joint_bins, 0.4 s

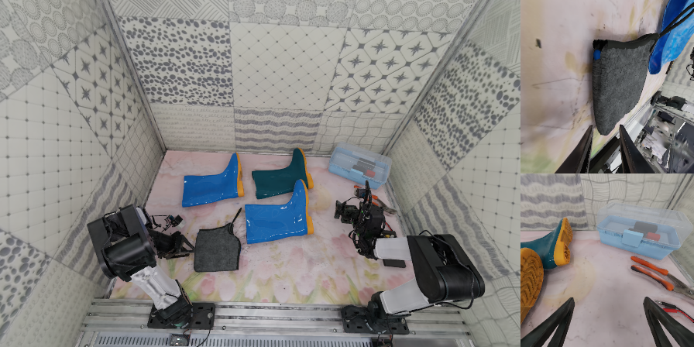R joints 5 88 22 43 6 3, 389 -294 95, 91 -4 -40, -4 -100 1, 92. L joints 35 101 48 -65 35 38, 191 323 48, 1 -70 -71, 9 -71 70, 34. Camera -114 93 874, 64 -2 -77, 2 -100 4

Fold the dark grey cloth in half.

128 128 128 128 128 128 255 123 128 120 140 131 123 94
